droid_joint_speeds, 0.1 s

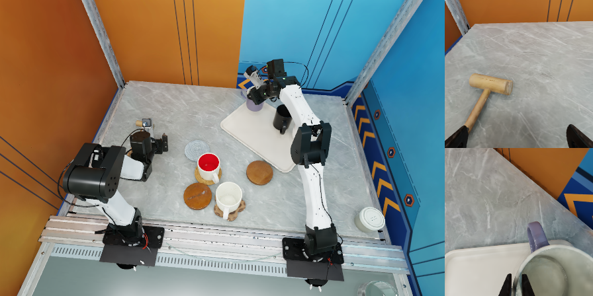R joints 16 147 144 -48 -22 -23, 592 -73 125, 47 52 -72, 73 -68 -1, 9. L joints -2 91 20 47 -10 0, 381 321 66, 91 14 -40, 12 -99 -7, 93. Camera -192 10 867, 56 2 -83, 8 -100 3

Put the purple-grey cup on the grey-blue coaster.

[0.31, -0.63, -1.16, 0.60, 0.21, 0.26, 1.00, 0.00, 0.00, 0.00, 0.00, 0.00, 0.00, 0.00]
